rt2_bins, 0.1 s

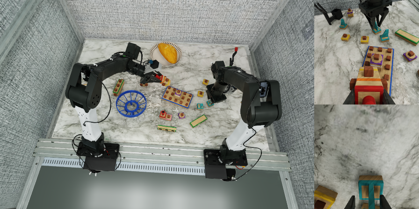R 299 -261 39, 2 0 -100, -93 -37 -1, 29. L 352 28 146, -4 -89 -46, -99 11 -12, 31. Camera -173 11 865, 46 3 -89, 6 -100 0

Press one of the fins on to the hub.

0 128 128 127 128 128 129 255 128 128 128 128 128 128 255
